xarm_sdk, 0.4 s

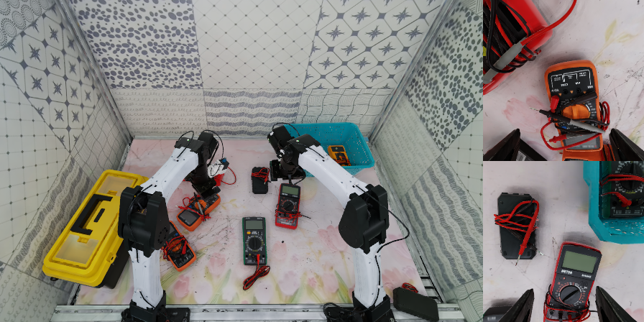R 435 -109 135, 31 -5 -95, 3 -100 6, 62. L 392 191 111, 9 4 -99, -76 -65 -10, 92. Camera -104 56 889, 63 -1 -78, -1 -100 1
right.set_servo_cartesian([434.5, -108.7, 135.2, 176.3, -17.7, 3.1])
right.set_gripper_position(570)
left.set_servo_cartesian([392.0, 191.5, 111.0, -174.4, -1.4, -49.5])
left.set_gripper_position(841)

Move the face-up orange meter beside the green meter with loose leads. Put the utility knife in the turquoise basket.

right.set_servo_cartesian([412.6, -160.0, 139.9, 179.4, -22.6, 6.5])
right.set_gripper_position(559)
left.set_servo_cartesian([402.1, 178.3, 87.8, -180.1, -3.9, -40.3])
left.set_gripper_position(850)
